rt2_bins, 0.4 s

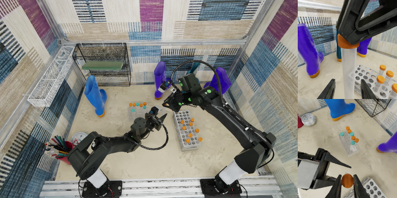R 337 -27 286, 36 61 -71, 86 -51 0, 20. L 334 -18 204, 71 -70 -2, -70 -71 0, 39. Camera -114 60 889, 62 0 -78, -2 -100 -1

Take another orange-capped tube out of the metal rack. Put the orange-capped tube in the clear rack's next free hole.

0 128 128 129 128 128 128 218 128 128 128 128 128 128 194
